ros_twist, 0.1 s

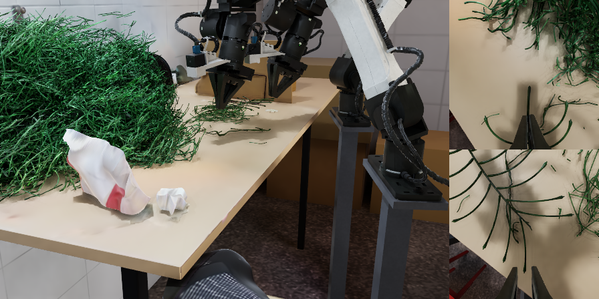R 206 -140 145, 36 16 -92, 38 -93 -2, 16. L 328 -10 140, 20 23 -95, 74 -67 -1, 3. Camera 247 984 337, 7 -95 -29, -100 -7 0

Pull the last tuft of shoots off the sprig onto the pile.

right_twist: {linear: {x: -0.001, y: -0.003, z: 0.000}, angular: {x: 0.00, y: 0.00, z: 0.00}}
right_gripper: {position: 0.016}
left_twist: {linear: {x: 0.000, y: 0.000, z: 0.000}, angular: {x: 0.00, y: 0.00, z: 0.00}}
left_gripper: {position: 0.000}
